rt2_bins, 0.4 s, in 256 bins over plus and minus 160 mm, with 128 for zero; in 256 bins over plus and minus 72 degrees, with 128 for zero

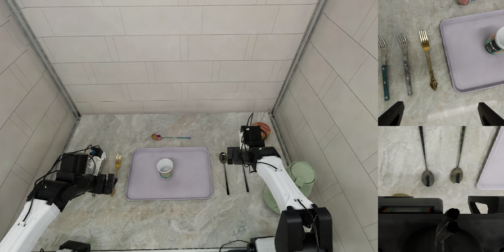R 355 -290 149, 55 0 -83, 1 100 0, 92. L 253 253 171, 56 -14 -81, -21 -98 2, 92. Camera -110 -64 889, 65 -1 -76, -2 -100 0

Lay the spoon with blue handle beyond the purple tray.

0 128 128 128 128 128 128 0 128 128 128 128 128 128 0
